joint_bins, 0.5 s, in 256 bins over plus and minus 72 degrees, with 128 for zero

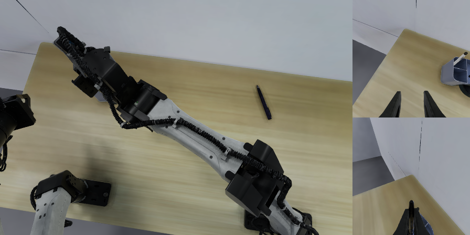R joints 62 136 120 -1 1 0, 329 300 239, 46 84 -28, 88 -48 0, 7. L joints 32 40 45 -46 5 4, 213 424 224, 69 32 -65, 42 -91 0, 31. Camera 100 15 701, 25 4 -97, 14 -99 0

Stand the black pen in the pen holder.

128 128 128 128 128 127 0 128 128 128 128 128 128 85
